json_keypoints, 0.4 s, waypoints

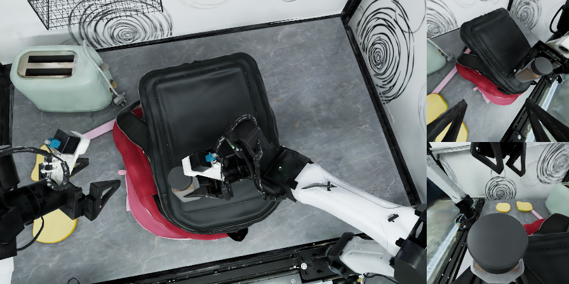R 222 38 203, -6 90 -43, 100 2 -8, 46. L 256 202 291, 41 -62 -67, -67 -70 24, 88. Camera 76 8 894, 32 -6 -95, -18 -98 0
{"right": {"points": [229.0, -70.3, 255.2, 189.3, 36.9, 206.1, 254.6, 38.5, 200.6]}, "left": {"points": [207.0, 276.4, 371.3, 219.6, 164.3, 303.7, 292.5, 239.7, 278.3]}}

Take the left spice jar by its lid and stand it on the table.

{"right": {"points": [230.7, -65.2, 271.1, 193.9, 44.4, 229.4, 246.6, 49.1, 228.8]}, "left": {"points": [206.3, 215.5, 398.6, 164.1, 121.0, 317.1, 271.2, 139.5, 312.7]}}
